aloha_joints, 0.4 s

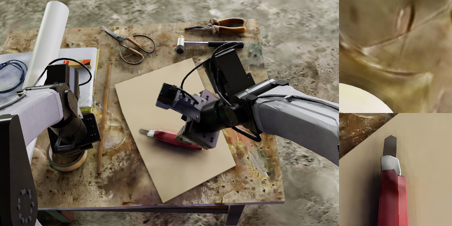R joints 29 102 63 -19 -27 -38, 327 48 75, 17 62 -76, 96 -26 0, 49. L joints 8 100 56 -38 -3 -14, 312 285 14, 13 8 -99, 36 -93 -3, 8. Camera -19 13 720, 51 9 -86, 4 -100 -8
[0.134, 1.738, 0.981, -0.666, -0.050, -0.236, 0.09, 0.513, 1.785, 1.102, -0.336, -0.465, -0.667, 0.53]

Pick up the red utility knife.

[0.144, 1.695, 0.977, -0.656, -0.030, -0.213, 0.35, 0.513, 1.785, 1.102, -0.336, -0.465, -0.667, 0.53]
